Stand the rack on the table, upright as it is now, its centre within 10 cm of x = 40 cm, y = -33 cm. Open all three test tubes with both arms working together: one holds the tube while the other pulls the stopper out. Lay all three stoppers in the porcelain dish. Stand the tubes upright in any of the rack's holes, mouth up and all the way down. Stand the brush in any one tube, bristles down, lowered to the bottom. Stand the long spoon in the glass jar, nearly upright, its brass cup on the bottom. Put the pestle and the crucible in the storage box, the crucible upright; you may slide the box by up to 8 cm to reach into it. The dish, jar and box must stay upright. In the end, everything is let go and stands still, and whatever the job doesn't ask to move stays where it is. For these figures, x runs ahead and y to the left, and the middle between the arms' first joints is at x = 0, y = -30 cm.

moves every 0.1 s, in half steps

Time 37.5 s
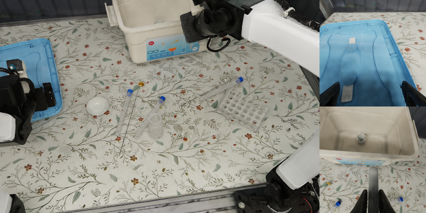C557 R521622398493569572596486523013 L401667378476547585597507523092

R506430670526546523490
R507442672526544521490
R509462672526540519490
R509472672528538517490
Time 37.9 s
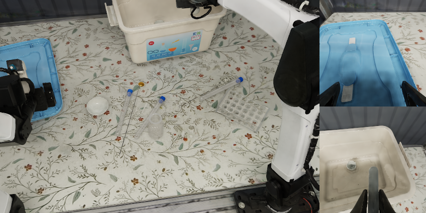C557 R521620425504563578600492501013 L401667378476547585597507523092

R512496662527534515490
R515510655527530513490
R516528627521526512490
R515538602517522512490
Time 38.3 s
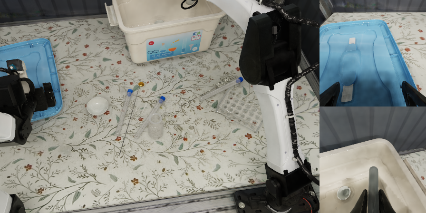C557 R522631446514560579599494487013 L401667378476547585597507523092

R509552563509516513490
R504560537501510512490
R500566522494506513490
R498576516491504513490
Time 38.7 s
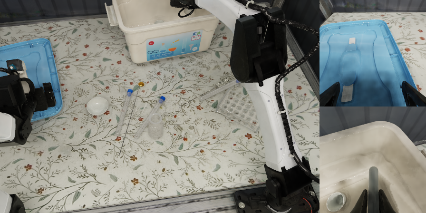C557 R523644450516564575598496483013 L401667378476547585597507523092

R500590520485502512490
R503598525481502512490
R505590529481502510490
R505574531485502510490
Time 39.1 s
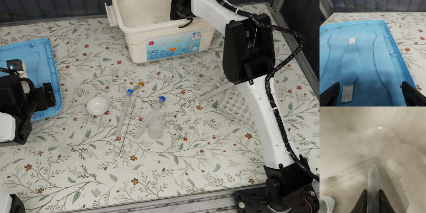C557 R523662452516574566598496482013 L401667378476547585597507523092

R504554523489500511490
R500544516489500511490
R499542508489500509490
R502548504489500507490
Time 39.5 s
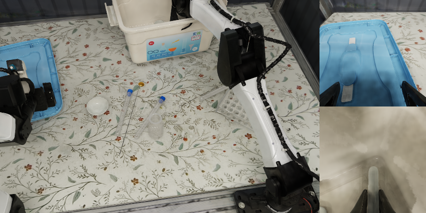C557 R523670454513578561598497482013 L401667378476547585597507523092

R504540500489500505490
R504522504495500506490
R503506510499502506490
R503506508
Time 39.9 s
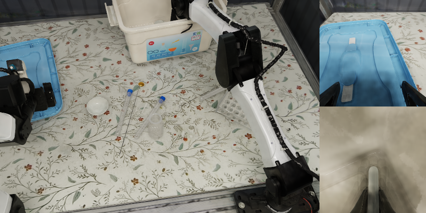C557 R523673453513580558598497482013 L401667378476547585597507523092

R503506508
R503504506
R503504506
R503506506
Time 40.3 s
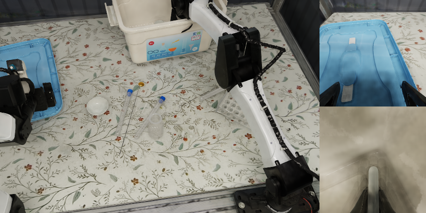C557 R523673453513580558598498481013 L401667378476547585597507523092

R503504506
R504504504
R504504504
R502504502
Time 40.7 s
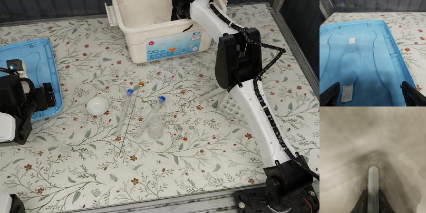C557 R523674454512581558598499481013 L401667378476547585597507523092

R502504502
R502504500
R502504500
R502504500
R502504500
R502504500
R500504500
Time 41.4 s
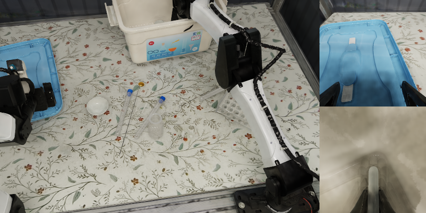C557 R523673454512580558598500481013 L401667378476547585597507523092

R500504498
R500504498
R500504498500498500515 L514478498498504502500
R500504498498498498515 L529456495494510501500
R500500496498498498512 L554428500490518503500
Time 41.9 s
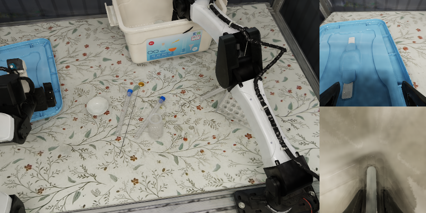C557 R524675454513580559598499480027 L403664377478548585597507521092

R496492496 L580410509485526504500
R498478500502498498500 L603424511473532505500
R498462502506498497500 L612450504461534508500
R499442506512498497500 L622480491447536510500
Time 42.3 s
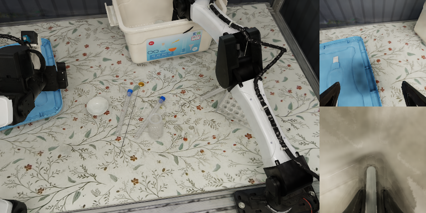C557 R524675454513580559598499480027 L420647382492552585599509504092

R501422508517498496500 L627494484440538514500
R500396504523498494500 L636500475436538517460
R498372502529500495500 L642512469431538521460
R494338497539500494500 L644530455429538524463
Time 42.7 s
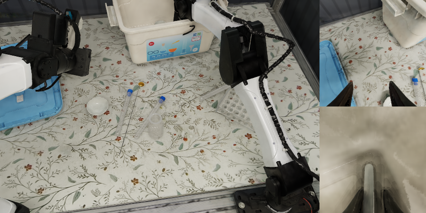C557 R526673452515579559598495481027 L445641384507570571597512479048

R494308499547502495500 L641538447429536526482
R485276492555502496500 L636548436430532529491
R477258487561500497500 L630550434434530529500
R479264468553492496540 L625564427437524527500
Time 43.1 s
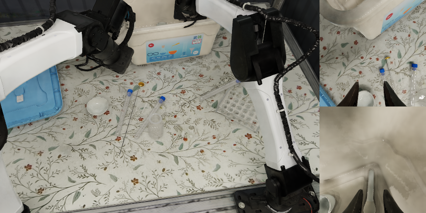C557 R526652447517569570598494482037 L473645381510588547588514455035

R489276455543486493540 L621570425441520526500
R514308427517476488540 L612584430444510518500
R535336403498466484525 L607590437446500512500
R548376371478454481514 L577586462457490505500
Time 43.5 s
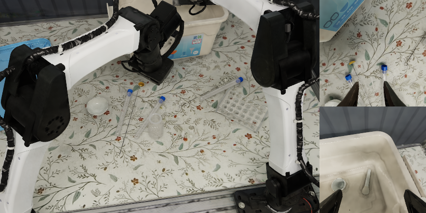C557 R527629436511565575599489495089 L496657377509596527583508445035

R553408345468442480500 L552576484466484498500
R559448333464434482500 L518548486476486499500
R551474327464426484500 L500520484484490500500
R539506331469420489500 L490502481488494503500
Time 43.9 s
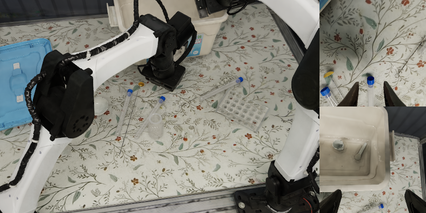C557 R539622411498579562595482525090 L502665376509598519586502449035

R532526337475416493500 L490498483490496503500
R529552350482418498500 L488498485491496505500
R527564364488420503500 L488500485491498505500
R523576378495426510500 L489502487493498505500
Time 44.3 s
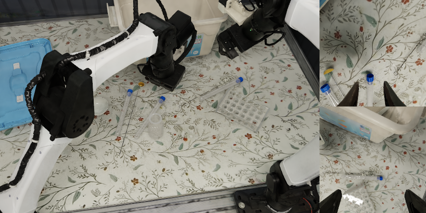C557 R549636386482589543580488558090 L502665375509598517586501450035

R520580392500430514500 L491504489494498503500
R517582399508438519500 L494504495
R512580409514442524500 L498504498
R508566424514456522500 L500504502
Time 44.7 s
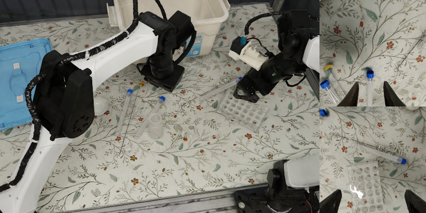C557 R557655366466590529566500575090 L501664374508599515587501450035

R507552440514470520500 L500506502
R495518473517478514500 L500506502
R489494493517484510500
R483478508515488508500
